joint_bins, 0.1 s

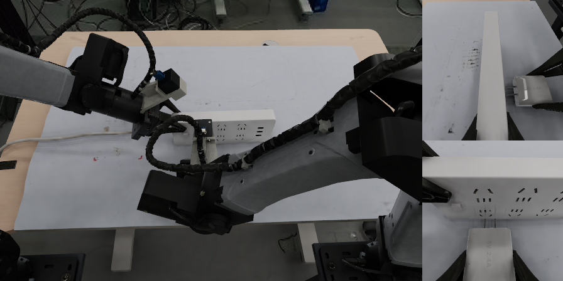R joints 77 109 51 -16 52 68, 208 -14 33, 81 -2 -59, 0 -100 3, 48. L joints -25 102 47 0 49 47, 281 36 69, 1 -84 -54, -100 -1 0, 26. Camera -83 -2 566, 54 -4 -84, -4 -100 2

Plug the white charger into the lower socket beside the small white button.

127 128 128 129 128 127 102 128 128 128 128 128 128 38
